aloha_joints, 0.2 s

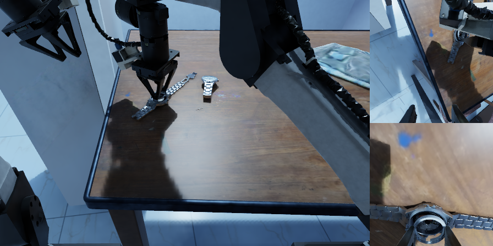R joints 40 154 148 -85 0 -22, 386 91 29, -1 -2 -100, 88 -47 0, 33. L joints 17 103 89 -76 26 32, 339 256 151, 13 -41 -90, -28 -89 37, 39. Camera -107 37 377, 74 -1 -67, -1 -100 1
[0.295, 1.792, 1.551, -1.322, 0.449, 0.550, 0.42, 0.692, 2.690, 2.588, -1.492, 0.007, -0.385, 0.35]

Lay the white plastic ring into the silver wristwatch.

[0.295, 1.792, 1.551, -1.322, 0.449, 0.550, 0.42, 0.692, 2.695, 2.600, -1.490, -0.015, -0.386, 0.24]
